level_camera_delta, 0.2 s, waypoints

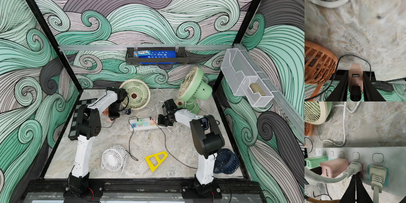R 35 822 508, -48 84 24, 88 47 10, 0. L -293 812 553, -37 93 -6, 23 4 -97, 26. Camera 867, -1 76 65, 100 2 0

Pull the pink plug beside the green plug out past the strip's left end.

R502507495496500498500 L493519491494498506526
